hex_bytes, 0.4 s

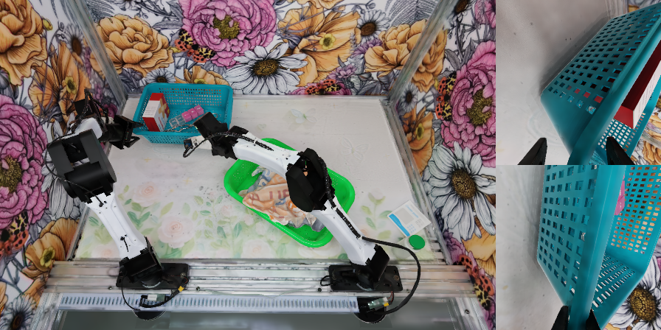R -106 789 642, -14 66 74, -13 -75 64, 13. L -397 794 664, 41 68 61, 36 -73 58, 49. Camera 888, 0 84 55, 100 0 0

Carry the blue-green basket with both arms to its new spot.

8008008007FB803809E888067FB8048068047FA94C
